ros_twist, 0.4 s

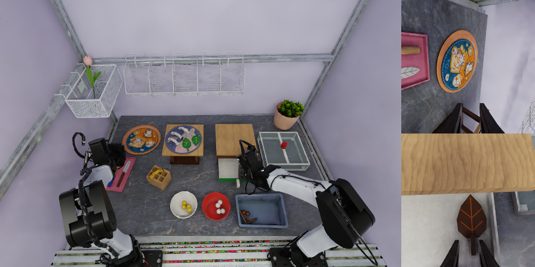R 342 -162 76, 61 -6 -79, -7 -100 2, 24. L 433 415 141, 84 0 -55, 55 1 84, 22. Camera -113 52 887, 64 0 -77, -2 -100 -1

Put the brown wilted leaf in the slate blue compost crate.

right_twist: {linear: {x: -0.001, y: 0.000, z: -0.012}, angular: {x: 0.00, y: 0.00, z: 0.00}}
right_gripper: {position: 0.024}
left_twist: {linear: {x: 0.000, y: 0.000, z: 0.000}, angular: {x: 0.00, y: 0.00, z: 0.00}}
left_gripper: {position: 0.022}
